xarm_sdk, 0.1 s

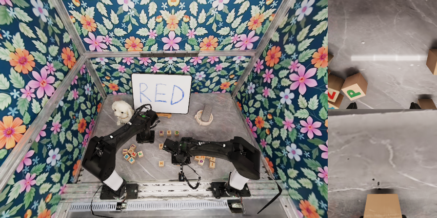R 143 -33 46, 2 1 -100, 4 100 1, 29. L 248 163 104, -2 1 -100, -1 -100 -1, 49. Camera -100 61 875, 62 -1 -79, -2 -100 0
right.set_servo_cartesian([142.6, -32.8, 46.0, 179.6, 0.9, 177.7])
right.set_gripper_position(264)
left.set_servo_cartesian([248.3, 162.6, 103.6, -179.6, 1.0, -0.5])
left.set_gripper_position(450)

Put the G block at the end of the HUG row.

right.set_servo_cartesian([139.0, -34.0, 37.4, 180.1, -0.3, 178.2])
right.set_gripper_position(0)
left.set_servo_cartesian([248.2, 162.6, 103.4, -179.6, 1.0, -0.5])
left.set_gripper_position(459)
